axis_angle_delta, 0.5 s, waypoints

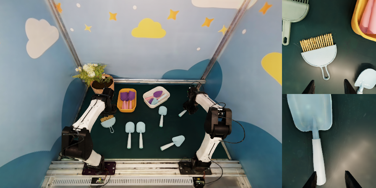R 393 -351 69, 12 -12 -99, -81 -59 -2, 44. L 320 273 141, 24 5 -97, 26 -97 1, 43. Camera -116 70 872, 65 -3 -76, 0 -100 3

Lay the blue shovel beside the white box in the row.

right position: 2.1 0.6 -1.1; rotation: -0.72 0.09 0.69 2.8; gripper: 4.4
left position: -2.3 1.7 0.7; rotation: -0.89 0.36 0.28 2.9; gripper: 4.4
